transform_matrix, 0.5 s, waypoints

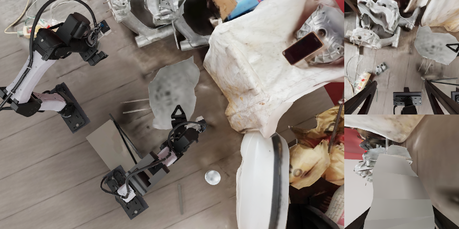R 407 -76 126, 52 71 -48, -13 -49 -86, 70. L 276 271 417, 46 0 -89, -3 -100 -1, 92. Camera 269 -218 1554, 7 11 -99, 82 -58 0
right matrix: 0.847 -0.127 0.516 0.407 -0.505 -0.493 0.708 -0.076 0.165 -0.860 -0.482 0.126; gripper: 0.070
left matrix: 0.888 -0.029 0.460 0.276 -0.031 -1.000 -0.004 0.271 0.459 -0.011 -0.888 0.417; gripper: 0.092

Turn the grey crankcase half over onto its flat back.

right matrix: 0.888 0.075 0.453 0.435 -0.308 -0.633 0.710 -0.076 0.340 -0.770 -0.540 0.189; gripper: 0.029
left matrix: 0.887 -0.029 0.460 0.276 -0.031 -1.000 -0.004 0.271 0.460 -0.011 -0.888 0.417
